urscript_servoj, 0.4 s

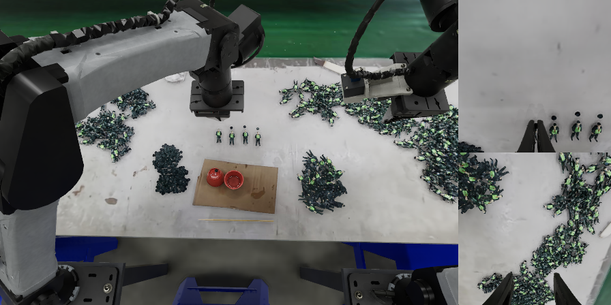R joints 5 97 79 -69 -3 -86, 313 -273 123, 5 5 -100, 100 2 6, 43. L joints -39 129 104 -63 0 -39, 343 30 33, 3 -2 -100, -1 -100 2, 5. Camera 58 -4 548, 36 3 -93, 2 -100 -2
servoj([0.0953, 1.6852, 1.3801, -1.2084, -0.0475, -1.4970]) # right
rq_move(137) # right
servoj([-0.6866, 2.2511, 1.8123, -1.0958, 0.0018, -0.6760]) # left
rq_move(241) # left

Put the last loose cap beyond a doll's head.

servoj([-0.6874, 2.2875, 1.7921, -1.0886, 0.0053, -0.6770]) # left
rq_move(252) # left
